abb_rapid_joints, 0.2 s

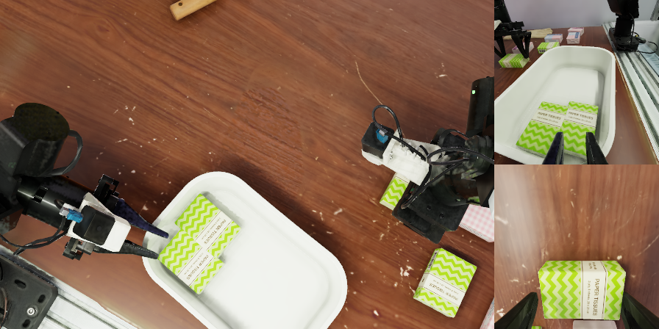R joints 19 122 90 -55 -9 -69, 377 -143 31, -3 16 -99, 100 -3 -3, 77. L joints -12 64 6 11 66 49, 146 118 78, 8 -95 -31, -100 -7 -6, 20. Camera 161 -7 774, 18 10 -98, 49 -87 0
T_ROB_R: MoveAbsJ [18.8,121.8,90.0,-55.4,-8.9,-69.1], vmax, fine, tool0;
T_ROB_R: g_MoveTo 76.9;
T_ROB_L: MoveAbsJ [-11.7,64.2,6.0,10.6,66.0,49.3], vmax, fine, tool0;
T_ROB_L: g_MoveTo 20.1;

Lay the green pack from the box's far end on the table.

T_ROB_R: MoveAbsJ [23.1,114.3,91.3,-60.0,-9.9,-60.4], vmax, fine, tool0;
T_ROB_R: g_MoveTo 63.1;
T_ROB_L: MoveAbsJ [-11.8,64.6,5.5,8.2,63.0,50.1], vmax, fine, tool0;
T_ROB_L: g_MoveTo 20.4;
